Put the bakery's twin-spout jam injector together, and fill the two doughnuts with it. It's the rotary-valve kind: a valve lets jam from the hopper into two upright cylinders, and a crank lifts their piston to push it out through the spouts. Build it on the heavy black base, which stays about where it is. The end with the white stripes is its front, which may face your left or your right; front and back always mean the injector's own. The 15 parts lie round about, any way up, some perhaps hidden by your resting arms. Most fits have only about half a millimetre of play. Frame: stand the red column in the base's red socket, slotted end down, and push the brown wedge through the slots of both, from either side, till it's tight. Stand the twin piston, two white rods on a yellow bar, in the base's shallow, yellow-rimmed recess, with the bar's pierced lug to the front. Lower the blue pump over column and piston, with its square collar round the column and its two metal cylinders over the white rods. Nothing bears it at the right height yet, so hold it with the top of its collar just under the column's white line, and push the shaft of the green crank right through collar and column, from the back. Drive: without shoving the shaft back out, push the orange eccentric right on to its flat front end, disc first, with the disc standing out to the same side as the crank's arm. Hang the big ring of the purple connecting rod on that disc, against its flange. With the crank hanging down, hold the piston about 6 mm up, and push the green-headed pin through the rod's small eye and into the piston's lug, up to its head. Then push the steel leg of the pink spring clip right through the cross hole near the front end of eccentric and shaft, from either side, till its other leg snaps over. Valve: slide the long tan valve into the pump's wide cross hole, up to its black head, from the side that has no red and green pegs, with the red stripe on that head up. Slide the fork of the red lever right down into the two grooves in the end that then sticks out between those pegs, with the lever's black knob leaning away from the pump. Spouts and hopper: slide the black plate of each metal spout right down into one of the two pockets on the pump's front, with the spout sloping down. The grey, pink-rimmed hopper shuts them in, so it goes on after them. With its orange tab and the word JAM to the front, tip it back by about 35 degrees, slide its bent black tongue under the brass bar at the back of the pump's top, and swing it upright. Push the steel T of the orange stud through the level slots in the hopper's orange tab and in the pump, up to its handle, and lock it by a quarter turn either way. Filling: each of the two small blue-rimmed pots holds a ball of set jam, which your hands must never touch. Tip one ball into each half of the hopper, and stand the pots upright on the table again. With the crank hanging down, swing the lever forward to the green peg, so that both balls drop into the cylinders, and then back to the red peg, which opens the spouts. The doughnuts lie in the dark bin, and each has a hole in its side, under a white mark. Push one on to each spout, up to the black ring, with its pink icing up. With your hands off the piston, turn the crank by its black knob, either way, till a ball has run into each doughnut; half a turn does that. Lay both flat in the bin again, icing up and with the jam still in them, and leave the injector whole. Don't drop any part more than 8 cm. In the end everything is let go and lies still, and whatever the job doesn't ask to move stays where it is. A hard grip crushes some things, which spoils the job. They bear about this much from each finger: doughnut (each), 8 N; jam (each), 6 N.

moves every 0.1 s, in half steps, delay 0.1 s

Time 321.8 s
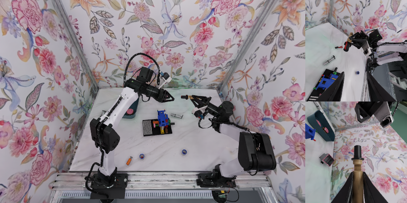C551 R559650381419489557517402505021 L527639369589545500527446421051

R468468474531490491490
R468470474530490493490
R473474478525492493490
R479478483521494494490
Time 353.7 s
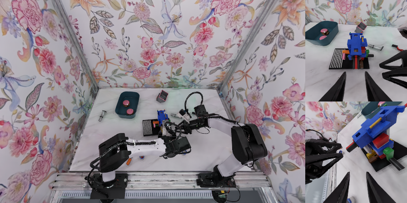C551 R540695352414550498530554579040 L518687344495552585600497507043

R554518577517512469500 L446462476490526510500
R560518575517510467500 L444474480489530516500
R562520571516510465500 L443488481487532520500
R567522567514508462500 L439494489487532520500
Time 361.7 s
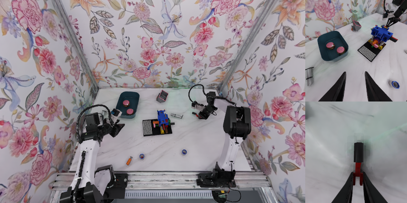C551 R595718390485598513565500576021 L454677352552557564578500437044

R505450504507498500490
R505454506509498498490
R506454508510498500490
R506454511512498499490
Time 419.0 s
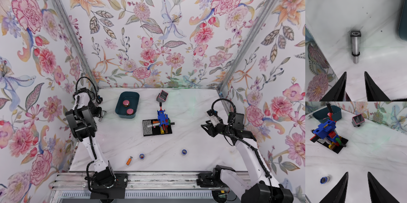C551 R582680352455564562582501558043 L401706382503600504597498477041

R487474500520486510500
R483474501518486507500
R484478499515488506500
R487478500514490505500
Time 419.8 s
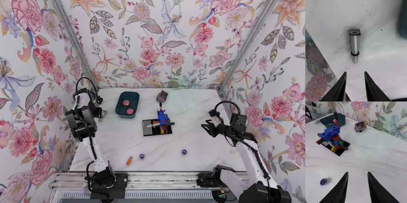C551 R580676353449557564578499562043 L401707381504600504597497478041

L500496503
L500496503
L500496503
hold
L500496503
L502518506
L502534509504502502500
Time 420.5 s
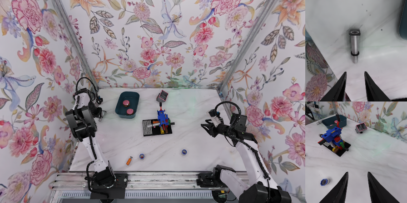C551 R580676353448556564578499563043 L401707381503600504597498478041

L503538508
L502540509
L500534513
L500536513
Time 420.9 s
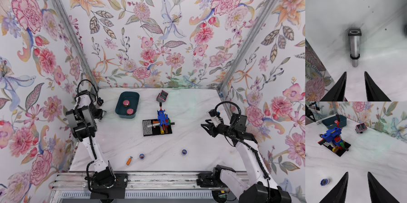C551 R580676353448556564578499563043 L401711382503600506597499478041

L502540509501500502500
L502538506
L504540505
L504538505
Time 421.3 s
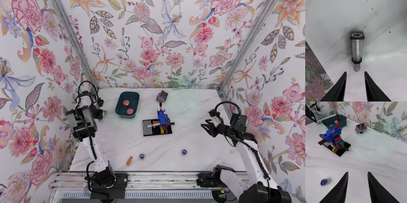C551 R580676353448556564578499563043 L400714382502600508598500478041

L504540502
L506542501
L507536500
L506530501
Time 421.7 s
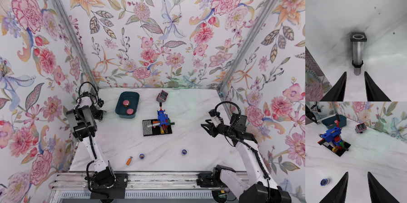C551 R580676353449557564578499563043 L400716383502600508598500478041

L506526498
L506524498
L508524497
L508524497494502499500
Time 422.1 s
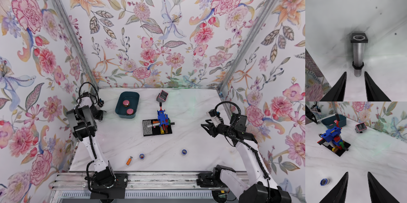C551 R580676353449557564578499563043 L400717383501600508598500478041

L508522497
L505514496
L502506499
hold
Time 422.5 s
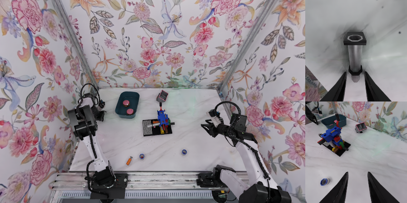C551 R580676352449557564578499563043 L401720383502600506597499478041

hold
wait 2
L497498500500500500460
L496496498500500500460
L496484498500500500480
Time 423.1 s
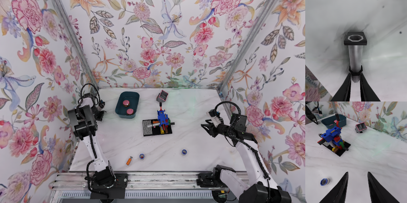C551 R580676352449557564578499563043 L401720383502600506597500478016

L496472498500500500484
L498450497502500499484
L496430498502500499484
L496434501
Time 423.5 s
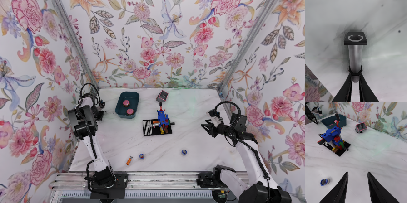C551 R580676352449557564578499563043 L401718382502600504597499478016

L497444502
L500456500
L498460501
L496462505507500502490
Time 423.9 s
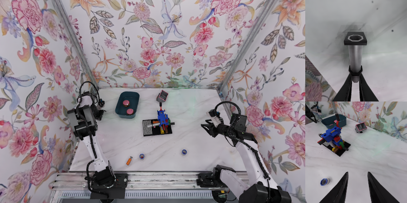C551 R580676352449557564578499563043 L401715381503600503597498478016

L496468508507500502490
L496484505
hold
L500508500
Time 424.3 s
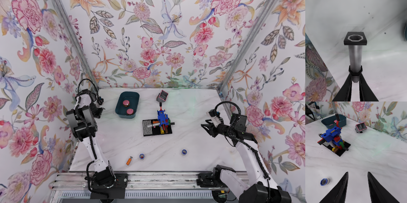C551 R580676352449557564578499563043 L401710383502600507597500478016

L500508500
L500508500
L500508500
L500508500
L500508500
L502508499
L502508499
L502508499
R476476508490496510508 L526480485507514500490
R452450516479494521508 L551452474514528499490
R429430522469492529505 L571428468526540501490
R418428517460492533500 L579402482537546502490
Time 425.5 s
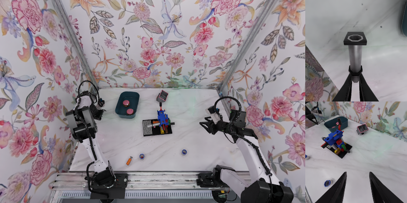C551 R575669356443557559576507565051 L405709377504600507596498471016

R415436507453494534500 L583404497544548504490
R413444501447494533500 L581420504544546502490
R413452491446496531500 L574440504540544502490
R416456486446496528500 L567448509538540501490
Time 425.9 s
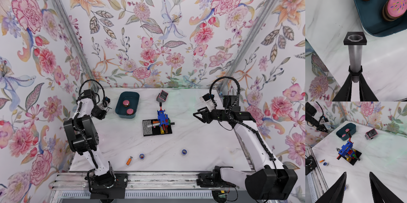C551 R562657361433559545570529565051 L418695374507597524587506451016

R434470483454498522500 L554456512534534502490
R433472481453496521500 L555452516536532501490
R429472479452496519500 L558448516537532502490
R433474481457496516500 L552454516534530502490
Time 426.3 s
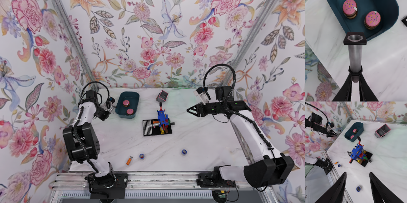C551 R551651361427560532565548559051 L425690374512593536579513440016

R429474476455496514500 L555450516536532501490
R428474472453496514500 L555448516537532499490
R435478474458496512500 L551454514533530500490
R431478469454496510500 L557450512536532501490
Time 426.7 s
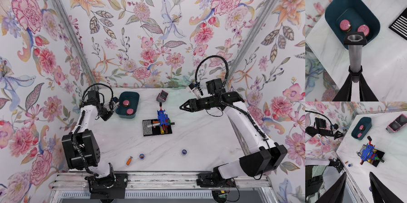C551 R539645360423561520561561551051 L433685375518587545570521432016

R429480463452496506500 L558446514538532501490
R435482467456496506500 L554454512536530501490
R432486461454496505500 L557448512538530501490
R433488455448496502500 L558446514540532500490
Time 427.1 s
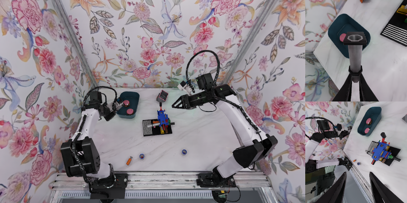C551 R529641356421561507559570540051 L440679375524581553561530427016

R438490459456496501500 L554452512536530501490
R436492453454496500500 L558444511540534500490
R437494447452496496500 L564440509543536500490
R453496458462496496500 L575434503547540502490
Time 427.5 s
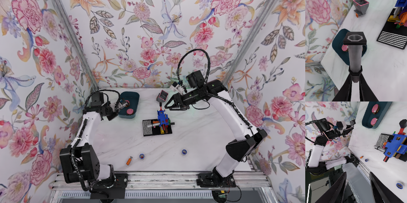C551 R518638351422562494558576528051 L447674375533573560551540424016

R473502471472498499500 L580428502550544502490
R495510481480500497500 L578428501551544501490
R500508487487500500500 L577430499551544501490
R498508491490500500500 L576434495551544501490
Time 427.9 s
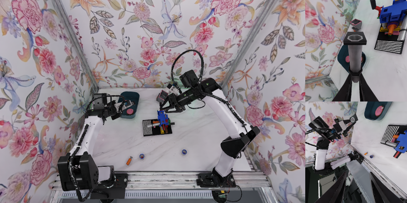C551 R515637348422562488559578522051 L458667374545562565535554424017

R498506494491498502500 L578432493551544501490
R498506494493498500500 L577430489554544502490
R499508496 L575432486554544502490
R499508498 L574434481554544502490
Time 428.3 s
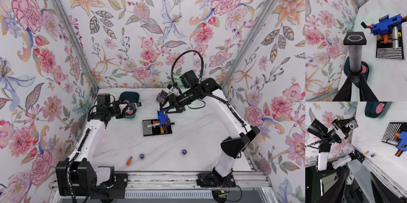C551 R515637347422561486558579520051 L469660373558550565519569430017

R500508500 L573434480552544503490
R498506501 L572438475552544503490
R500504503 L572440473554544502490
L569444468554542502490
